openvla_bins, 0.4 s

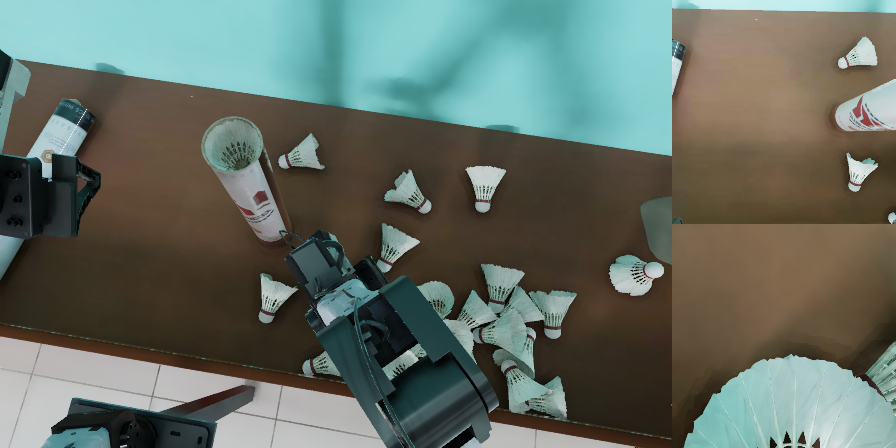R 53 102 861, 30 -9 95, 75 -59 -30, 58. L -279 -47 465, 10 -25 96, 99 15 -6, 92. Camera 887, 0 -26 -97

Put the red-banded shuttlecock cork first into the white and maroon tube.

138 126 89 128 118 140 148 137 128 156 135 151 146 255
